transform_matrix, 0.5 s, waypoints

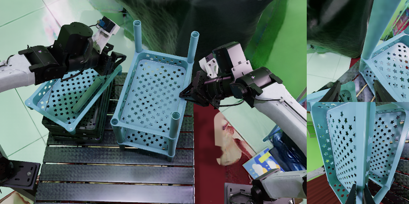R 223 -138 211, 11 71 -69, -9 -69 -72, 11. L 330 71 238, 63 -55 -55, -64 -77 5, 54. Camera -220 -93 988, 47 5 -88, 11 -99 0
right matrix: 0.990 -0.093 0.110 0.223 -0.144 -0.685 0.714 -0.138 0.009 -0.722 -0.692 0.211; gripper: 0.011
left matrix: 0.452 -0.636 0.625 0.330 -0.323 -0.770 -0.550 0.071 0.831 0.046 -0.554 0.238; gripper: 0.054

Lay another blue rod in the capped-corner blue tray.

right matrix: 0.985 -0.160 0.068 0.214 -0.166 -0.745 0.646 -0.151 -0.053 -0.647 -0.760 0.185; gripper: 0.000
left matrix: 0.164 -0.711 0.684 0.356 -0.150 -0.703 -0.695 0.026 0.975 0.011 -0.222 0.282; gripper: 0.055
